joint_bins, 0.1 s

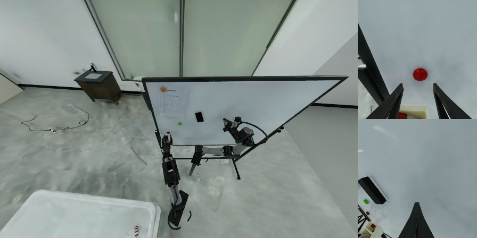R joints 19 8 98 -81 62 1, -93 -418 1410, 72 -69 7, -68 -72 -14, 0. L joints -48 121 59 62 15 0, 343 -213 1142, 46 -89 0, -89 -46 0, 59. Camera 9 206 2046, 28 -57 -77, -90 -44 0

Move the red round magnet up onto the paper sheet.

128 127 127 129 128 128 1 128 128 127 128 128 128 159
